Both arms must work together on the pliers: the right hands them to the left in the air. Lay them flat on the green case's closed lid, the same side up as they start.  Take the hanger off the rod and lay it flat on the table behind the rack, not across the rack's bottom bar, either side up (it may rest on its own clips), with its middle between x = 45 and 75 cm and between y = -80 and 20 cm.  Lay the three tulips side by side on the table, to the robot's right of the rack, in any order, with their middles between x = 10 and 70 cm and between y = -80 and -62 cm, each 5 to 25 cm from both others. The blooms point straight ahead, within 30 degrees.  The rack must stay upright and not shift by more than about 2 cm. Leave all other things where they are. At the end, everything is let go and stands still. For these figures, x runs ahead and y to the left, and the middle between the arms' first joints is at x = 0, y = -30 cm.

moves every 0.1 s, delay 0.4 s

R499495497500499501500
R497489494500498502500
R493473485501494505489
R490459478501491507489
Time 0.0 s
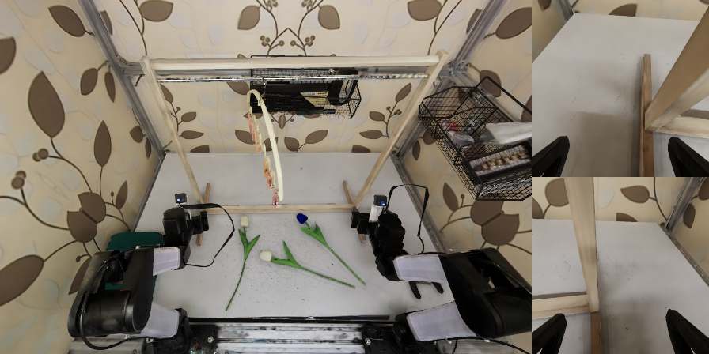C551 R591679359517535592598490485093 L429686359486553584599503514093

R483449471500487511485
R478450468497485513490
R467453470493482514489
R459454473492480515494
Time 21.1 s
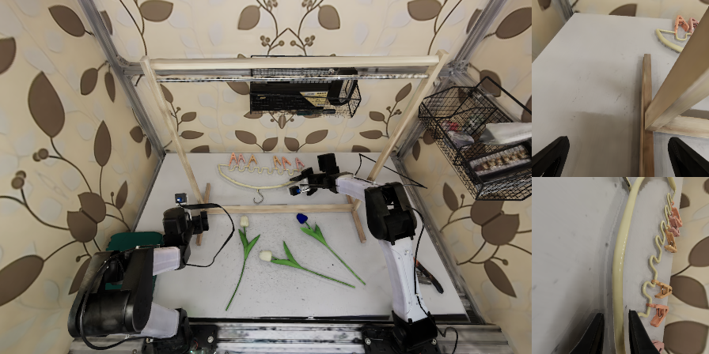C551 R528697402430559540472425560022 L429686359486553584599503514093

R536480431484518489509
R541492427481521487512
R543498426480521487507
R546505425481521487509
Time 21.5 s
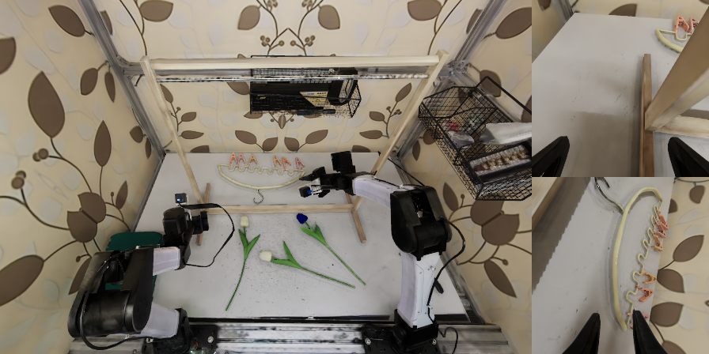C551 R535683391432560542473426561030 L429686359486553584599503514093

R550510425482521488505
R553515425483521488507
R555516426484521488500
R558516429484523488506
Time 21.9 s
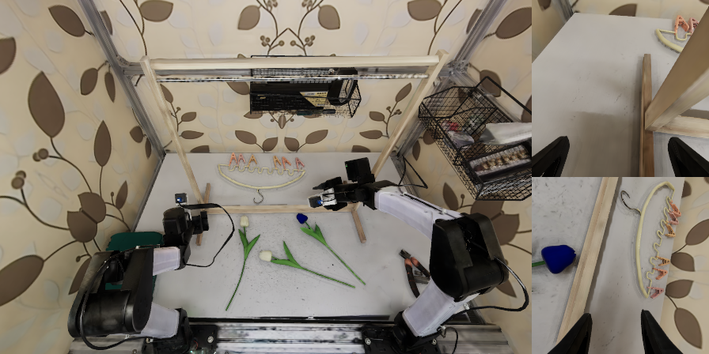C551 R546672367446571544478437574046 L429686359486553584599503514093

R563517431484524489500
R571519438484529490500
R576521443483532491500
R580522456483536492500
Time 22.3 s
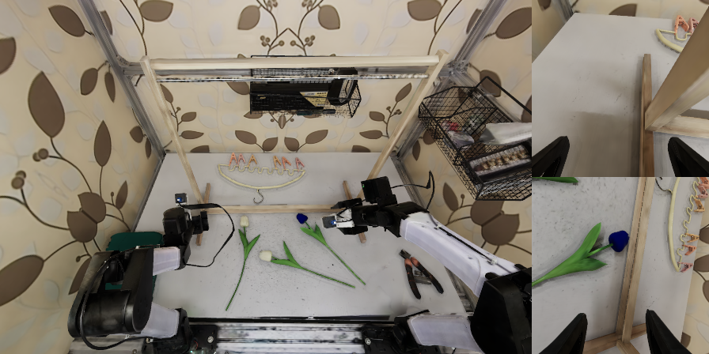C551 R556672347457580543484447583054 L429686359486553584599503514093

R580522467484538494500
R579522474485539496500
R577520477487539497500
R571519480488536497500
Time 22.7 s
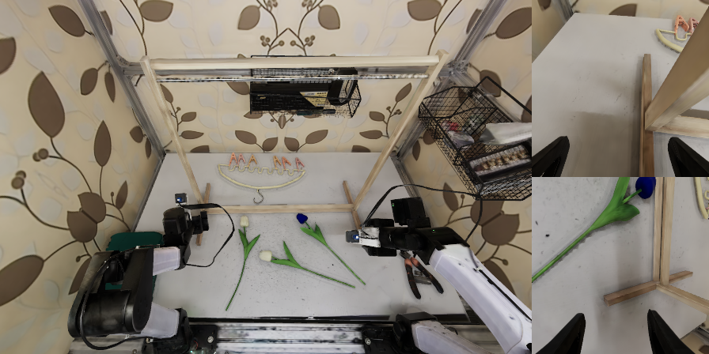C551 R579673328477586545508455589057 L429686359486553584599503514093

R566517482488534498500
R555513486491528498500
R548506491494524497500
R536502494496518497500
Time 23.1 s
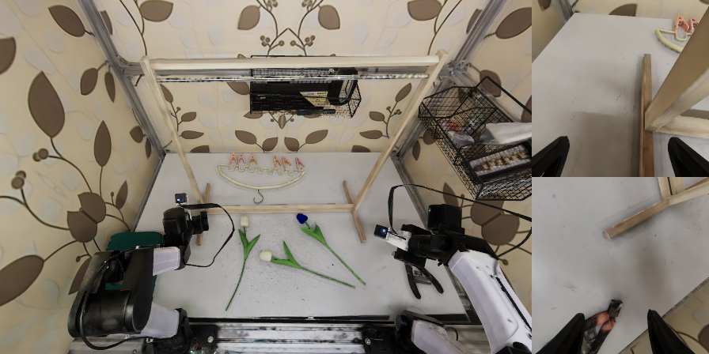C551 R604677323498591542543463582057 L429686359486553584599503514093

R528502495497514497500
R520502495497510498500
R515502494497508498500
R511501495497506498500
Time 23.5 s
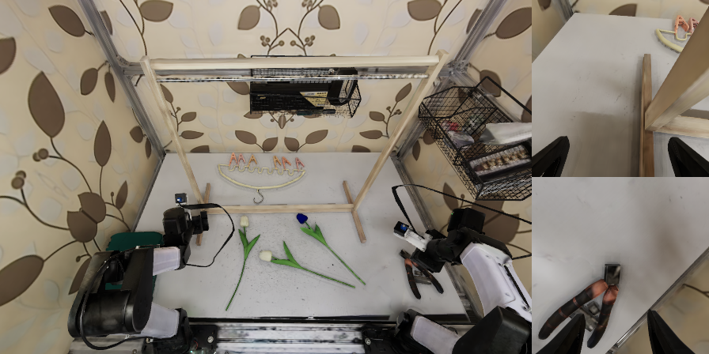C551 R620681320509594533565469570057 L429686359486553584599503514093

R509501495497505498500
R508501495497504499500
R507502495497504499500
R507502495497504499500
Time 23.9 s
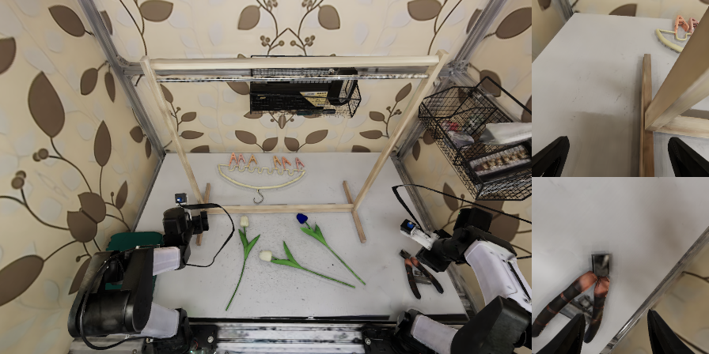C551 R624681320512594532569469565057 L429686359486553584599503514093

R505502495497503499500
R503501496
R501501497
R500501497
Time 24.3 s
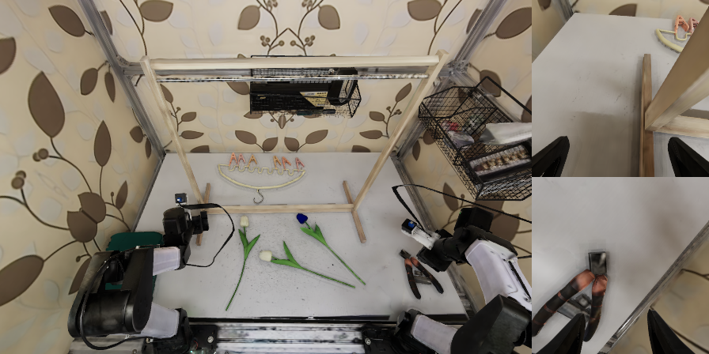C551 R625681320513594531570469564057 L429686359486553584599503514093

R499501498
R498501499
hold
hold
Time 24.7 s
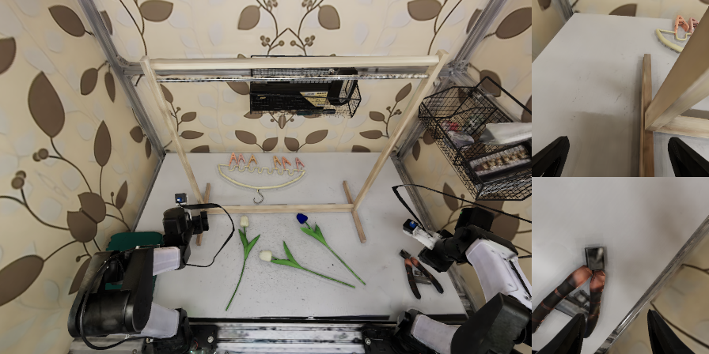C551 R626681319515594530571469563057 L429686359486553584599503514093

hold
hold
R496505503499499501500
R493510505498500502500
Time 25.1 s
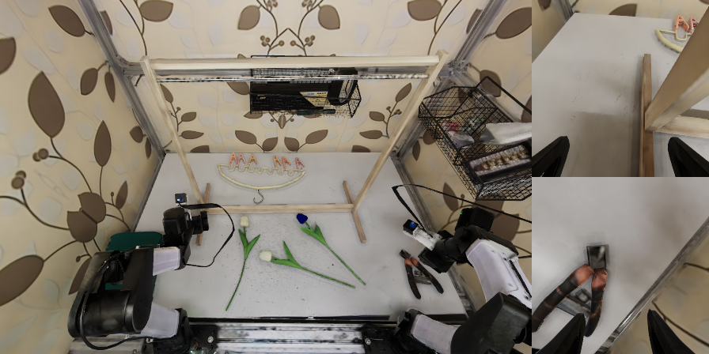C551 R626681318515595529572470563057 L429686359486553584599503514093

R485523512494500504500
R479533518491500505500
R481538519492501504500
R488537517495503502500
R497528514500504499494
R501524510501503499494
R501518504501502499495
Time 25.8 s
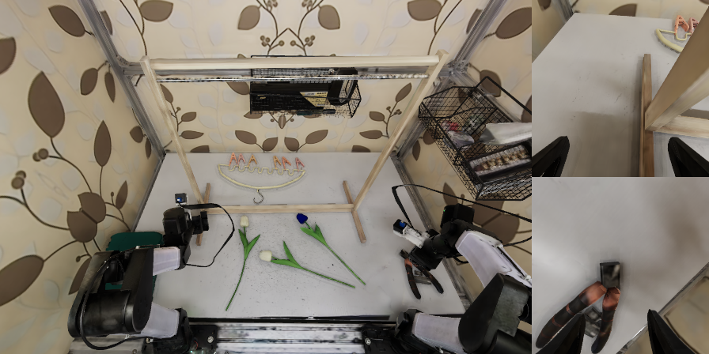C551 R621689321509598520572480567057 L429686359486553584599503514093

R500513502
R499509500
R498507498
R497507497
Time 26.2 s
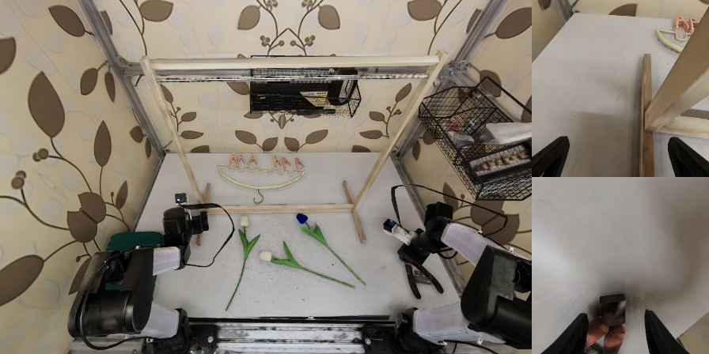C551 R619698325508598516574483565052 L429686359486553584599503514093

R496507496
R496507495
R497506496
R498504497
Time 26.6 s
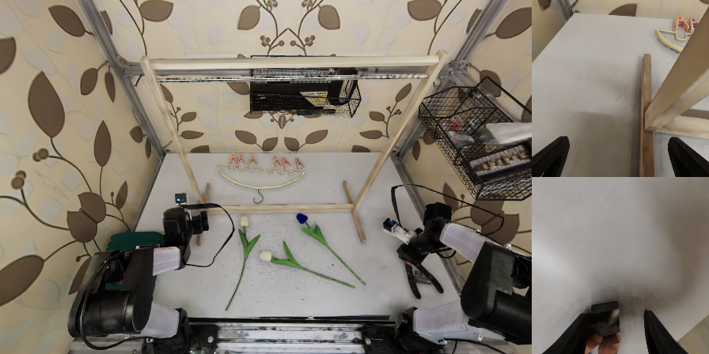C551 R620699327509598518575481564051 L429686359486553584599503514093

R498504497
R498504497
R498504497
R498504497
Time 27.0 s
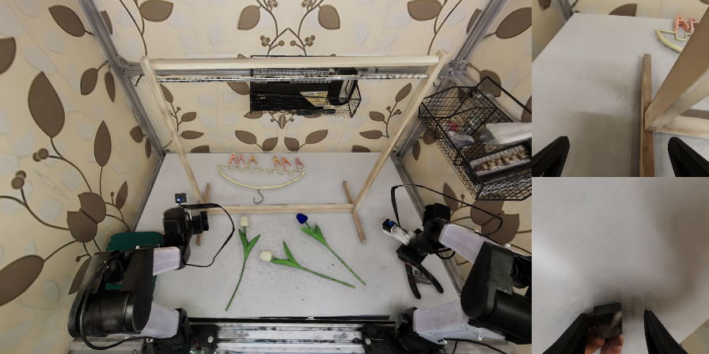C551 R620699326509598518574482564051 L429686359486553584599503514093

R498504497
R498504497
R498504497
R498504497
R498504497
R498504497499499500460
R498504497499499500460
R499502498500499500469
R499501499500499500477
R499501499500499500477
R499501499500499500477
R498494497 L501497494499499499500
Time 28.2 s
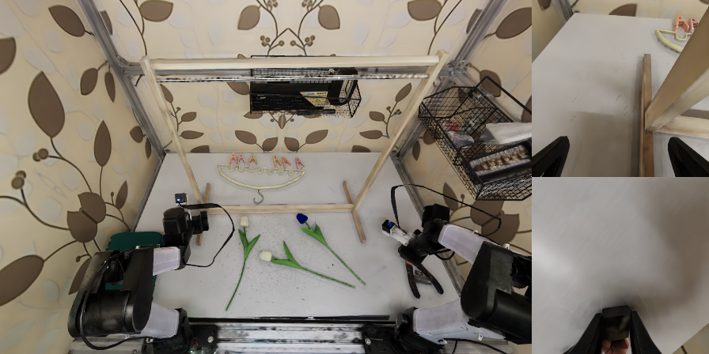C551 R619700326509598517574482564024 L429686359486553584599503514093

R498488496 L502494489498498498500
R494473492 L504485472496496496500
R492458491 L507479458494494494500
R479453494501502500490 L515478441489494493495
R469455499502506500490 L521484431483495492495
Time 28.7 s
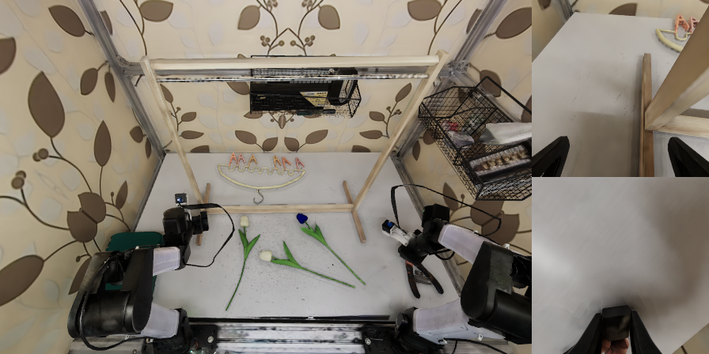C551 R619700326509598517574482564024 L429686359486553584599502515093

R450467502501510500490 L530495425477499492488
R440475502500515500490 L534501424474502494490
R434478505500519500490 L535502428474503496487
R434477509502524499490 L531503431475503498492
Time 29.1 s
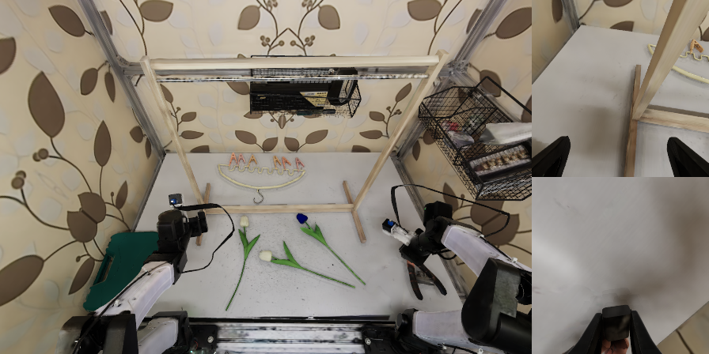C551 R615692324508598517573482566024 L433672349487550586599497517090

R434477512502527499490 L525503440478501500491
R432480511502528499490 L520503448481499502494
R432481510502528499490 L519500456485498503492
R431480510502528498490 L519497463488497504495
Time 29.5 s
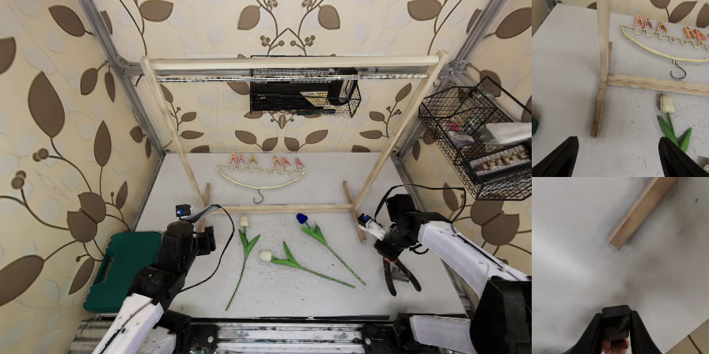C551 R592687325508598516575484564024 L449664330501562579599490507074

R431479510502528498490 L526496468491498505492
R431480510502527499490 L532495471493499505494
R437481508502525499490 L543495475495502506492
R444481506501523498490 L551495479496503506495
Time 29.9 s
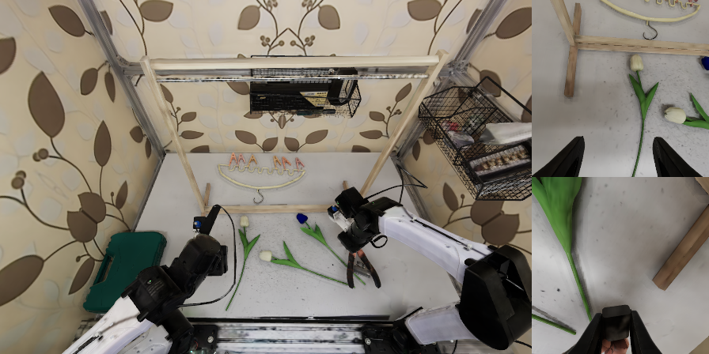C551 R566684329511598514584483551024 L463663314511574566599489497063

R459483504501520497490 L558496483498505506493
R470484502500517497490 L562496486499507505495
R485485499500513497490 L560496488500508504494
R493486499500510497490 L560493489500509503500
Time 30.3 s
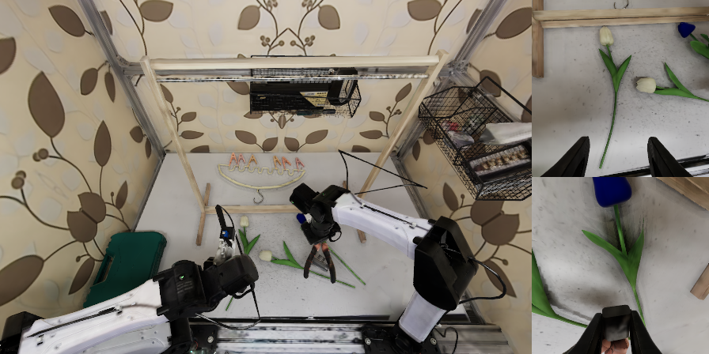C551 R540681334513598513592483535024 L480662303513581557599493486054

R498487499500507497490 L550494491500508502500
R499487499500505497490 L540496492499507503500
R500488500501503498490 L525498494499505503500
R502489500 L517498495500505504500
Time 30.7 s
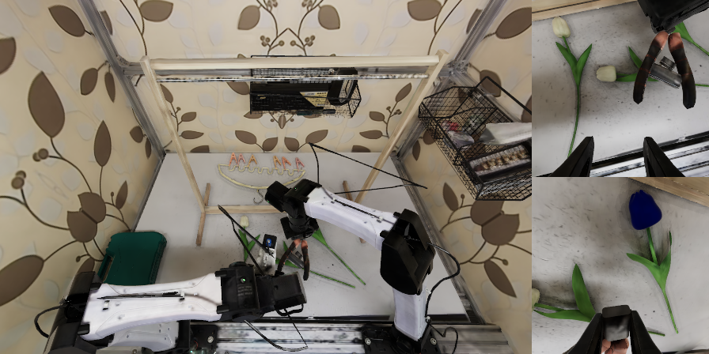C551 R527680335515598511596483522024 L501663297514584552597500475046

R503489500 L509500496500504504500
R503489501 L504500497500503504500
R503489501 L500500499500502503500
R503489501 L499499499500501503500
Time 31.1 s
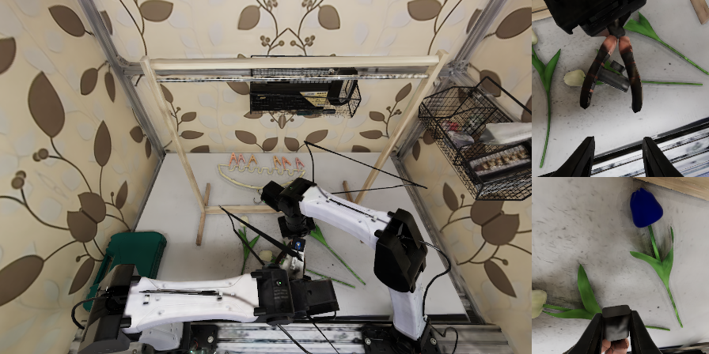C551 R525680335517598510597482518024 L515662295517585550595499470045

R502490501 L498499499500501503500
R502493501 L498499499500501503500
R501496500 L498500499500501503500
R501497500 L497501499500501504500
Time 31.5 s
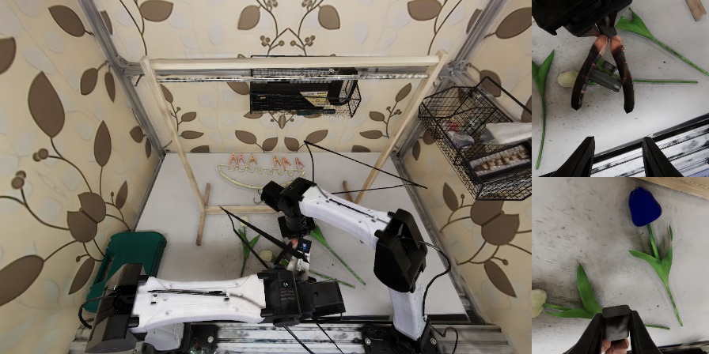C551 R525679335518598510597481517024 L518662295517585550595500468045

R500497500 L497501499500501503500
R499498500 L497501500
R499498501 L498500500
R499498501
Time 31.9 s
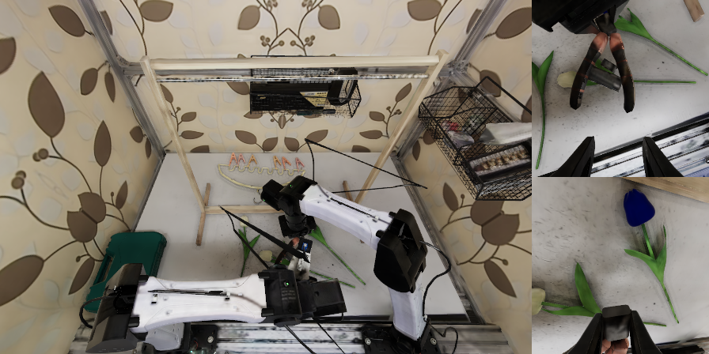C551 R526677335519598510596480517024 L518662294517585550595500467045

R499498501
hold
hold
hold
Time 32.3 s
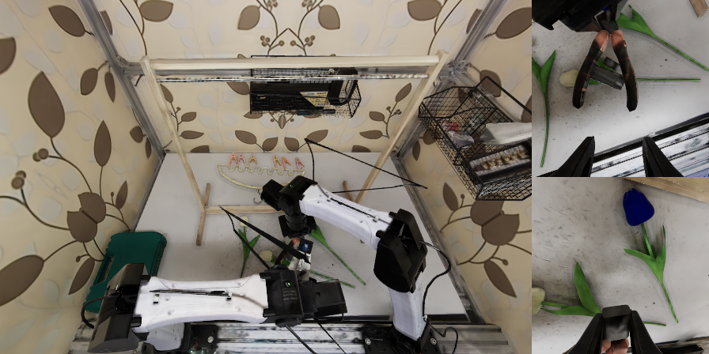C551 R526677335519598510596479517024 L517662294516586549594502467045

L503504503
L506508505
L515520510500501499500
L522532514500502499500
L521538518
L518537520
L514527516
L512521514501501497500
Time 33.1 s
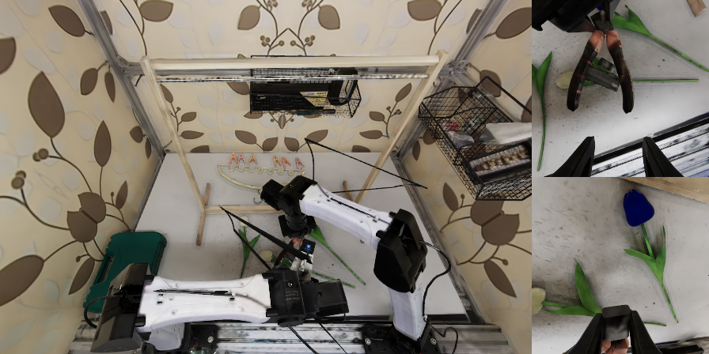C551 R526677335519598510596480517024 L520664295516585549594502465045

L508515510
L505512508
L502509505
L501508504
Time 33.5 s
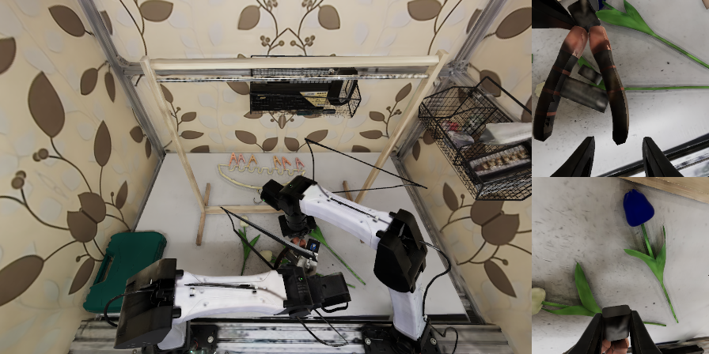C551 R526677335519598510596480517024 L524674300516586549593503464045

L499508504
L498508503
L498508503
L498507503
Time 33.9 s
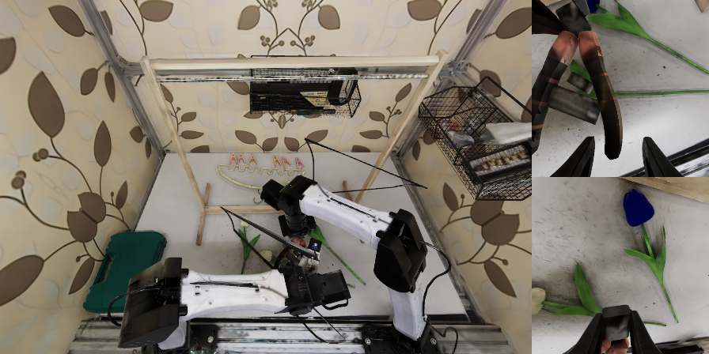C551 R526677335519598510596480517024 L526676301518585549593502463045

L499505502
L500502501
hold
hold
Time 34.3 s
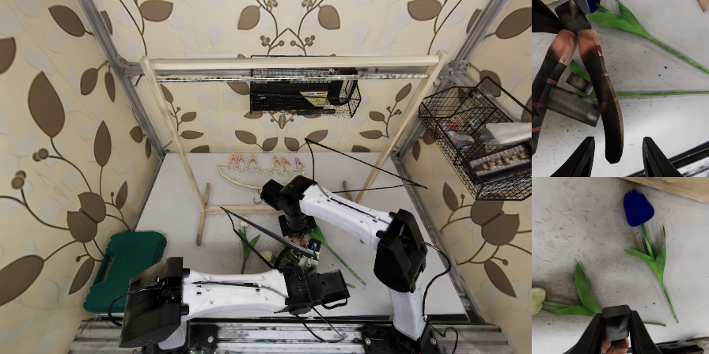C551 R526677335519598510596480517024 L526677302518585549593502463045

hold
hold
hold
L500500500500500500460
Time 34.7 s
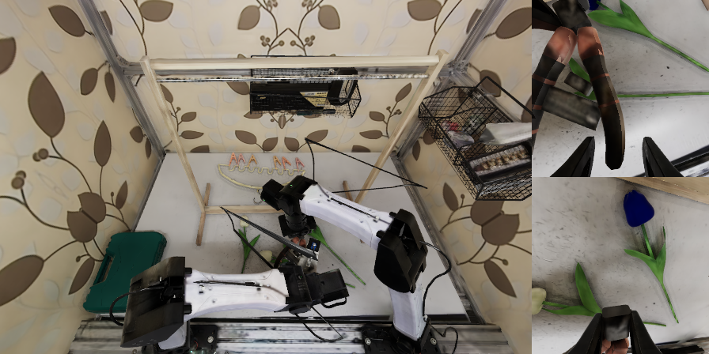C551 R526677335519598510596480517024 L525678302518585549593502464045

L500500500500500500460
L500500500500500500477
L501500499499500500484
L501500499499500500484
L501499499499500500484
R500500500500500500522
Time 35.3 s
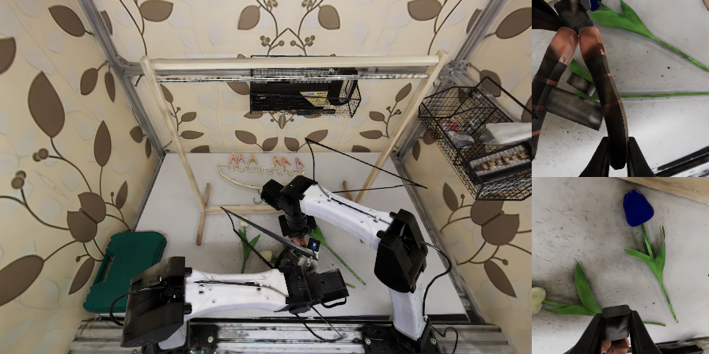C551 R526677335519598510596480517024 L525678302517585550593502464016

R499500500500500500522
R500500500500500500519
R500503499 L500495503
R501505499 L501492505503499498490
R501505499 L501492505503499498490
R501499500 L501492505503499498490
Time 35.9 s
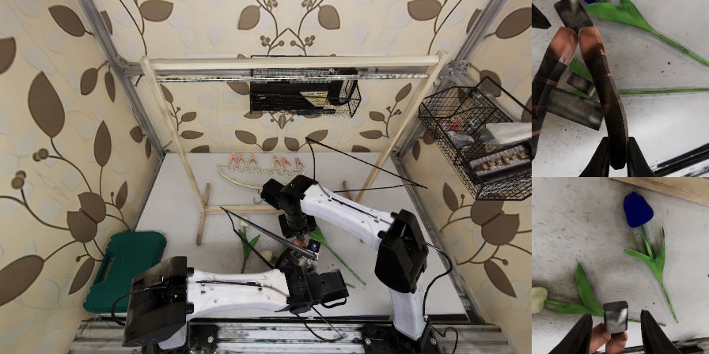C551 R526676335518598511597480517045 L525680301517587547593502463016

R501492501 L501492504503499498490
R501479504 L494492505503499498490
R502470505 L487492506503499498490
R499476501497500497500 L467493509
R496489495494500494500 L448496511
R495508489492500492500 L430498513
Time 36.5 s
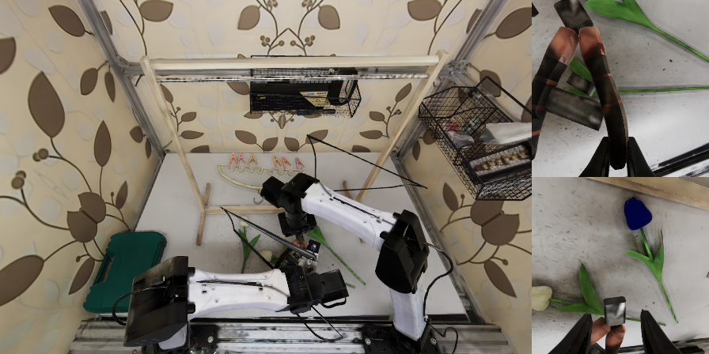C551 R525673336516598513597482517045 L525680301516587547593502463016

R492518487493500492500 L425497513
R489522484495501494500 L425498511500503500490
R485521485498502496500 L426501508499504501490
R482522487500504498500 L426504505497504502490
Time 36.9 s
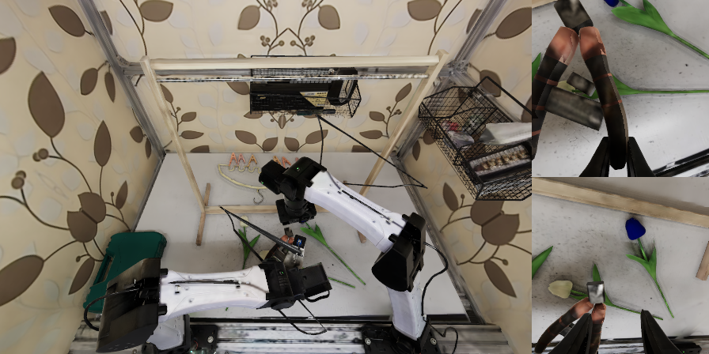C551 R522661339512598517598485516045 L513677304517586549594501466016

R480525488502505499500 L427506502496504504490
R478529489505507499500 L434508499495504504490
R476530489507508500500 L442509496495505503490
R475527491510509501500 L453511494494506502490
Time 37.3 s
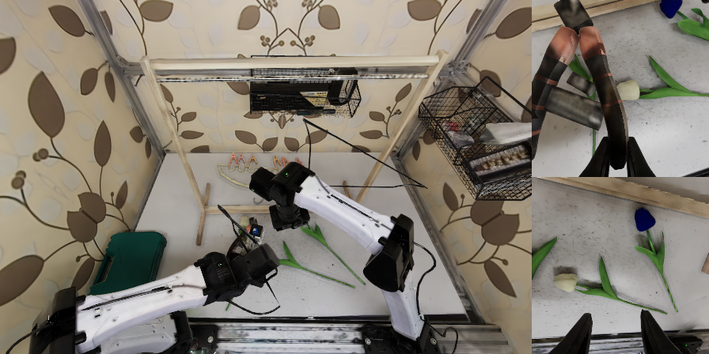C551 R517662334514598515597484516045 L486673311516583553596499472016

R474526493512510502500 L461510494495506501490
R475524494513510502500 L468509495495507500490
R475523495513510503500 L472507496497507499490
R475524495513510502495 L474507496497507498490
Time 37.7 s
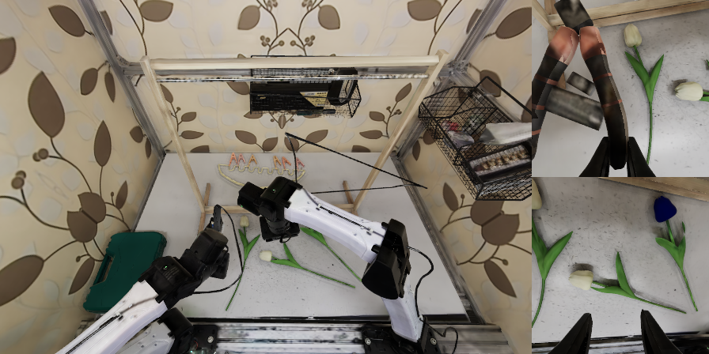C551 R511666329513598517598485513045 L463672315510583555598501481016

R475526495513511502495 L476506496499507497490
R476528495514511501495 L478505495500507496490
R477531494513511501500 L479504496501507495490
R478531494513511500500 L480504495502507495490
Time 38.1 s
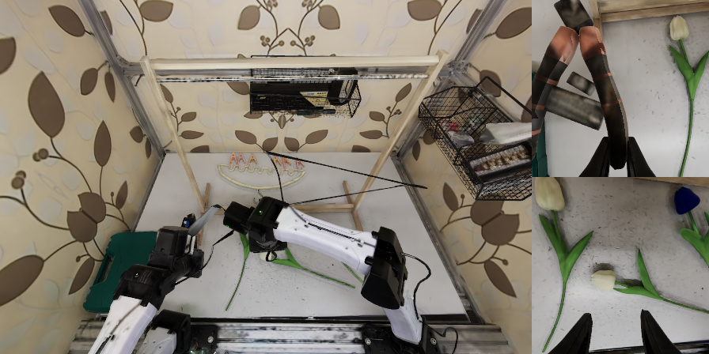C551 R502671324509596527599489505045 L445672314502585553599504490016

R479530495513511500500 L479503495503507495490
R483526497512509500500 L479502494504507495490
R485520500511508501500 L478500494506507495490
R490513504509506500500 L476498493508507496490
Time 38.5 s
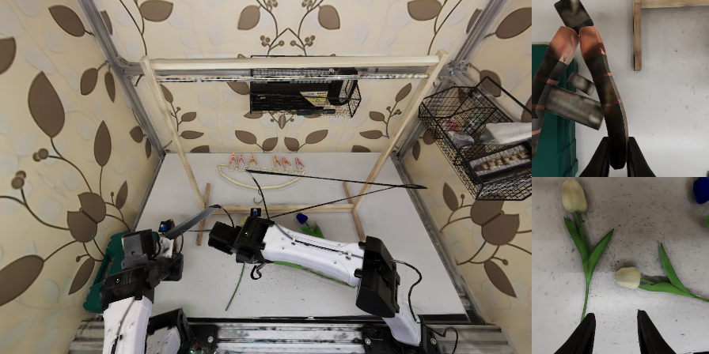C551 R492675319506592538600496495038 L428673310495587549600505501016

R494511507508505499500 L472495494509506497490
R498512507506504498500 L471495496510506499490
R501513506505502497500 L471497498511506500490
R501513505504501496500 L480505504512507500490
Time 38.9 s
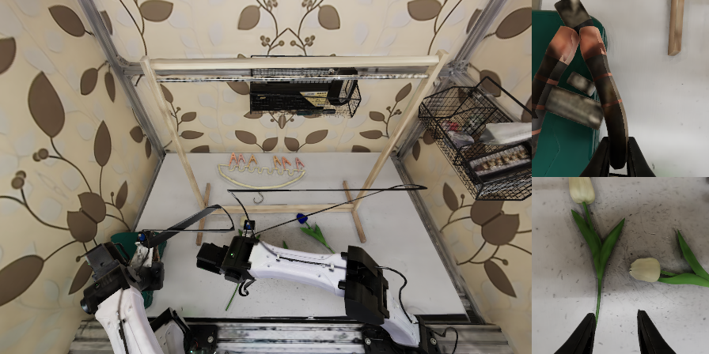C551 R486680315506589545599499488038 L416676303493589544599503510016

R502514505503501496500 L486512510513508501490
R502514504503501495500 L494514516513508502490
R502513503502501496500 L501517518513507501490
R502508502501500497500 L504512518512506500490
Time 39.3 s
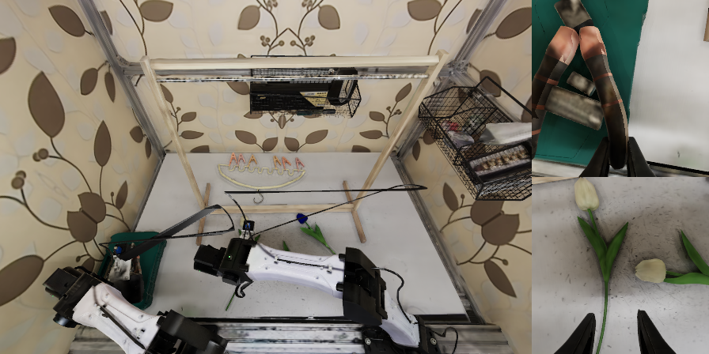C551 R484680316505588548599502485038 L405679295493591541599500516016

R501502501 L504507517512506499490
R500498501 L506504515510505497490
L507503514510504496490
L509502514509504496490
